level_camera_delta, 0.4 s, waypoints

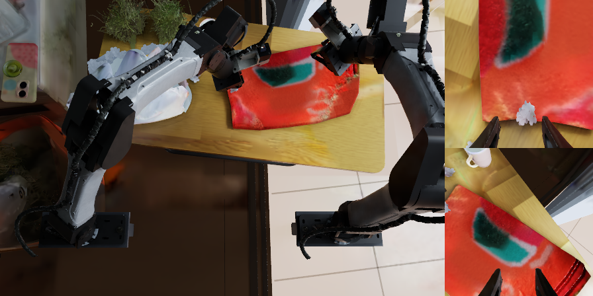R 254 730 419, -40 80 45, 68 -7 73, 37. L 55 806 382, 39 91 15, 27 4 -96, 46. Camera 871, 3 97 23, 100 -3 0

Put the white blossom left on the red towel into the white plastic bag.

R500500500500500500501 L503510502500499500501
